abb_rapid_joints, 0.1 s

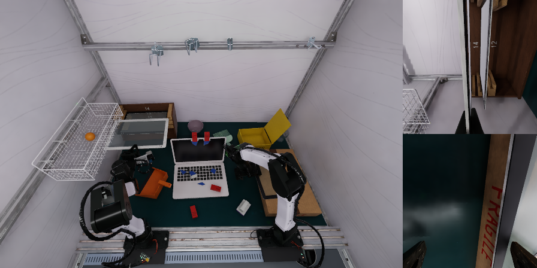R joints 28 113 77 -70 24 32, 290 -227 44, -3 -48 -88, 1 -88 48, 92. L joints 22 88 25 63 20 90, 401 406 191, 100 4 2, 1 5 -100, 5. Camera -134 52 890, 66 0 -75, -1 -100 0
T_ROB_R: MoveAbsJ [27.6,113.1,76.7,-69.9,24.0,32.0], vmax, fine, tool0;
T_ROB_R: g_MoveTo 91.9;
T_ROB_L: MoveAbsJ [21.9,87.9,24.9,63.3,19.9,89.7], vmax, fine, tool0;
T_ROB_L: g_MoveTo 4.9;

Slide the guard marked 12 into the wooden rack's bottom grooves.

T_ROB_R: MoveAbsJ [27.6,112.1,78.8,-72.6,23.2,32.6], vmax, fine, tool0;
T_ROB_R: g_MoveTo 91.7;
T_ROB_L: g_MoveTo 0.0;
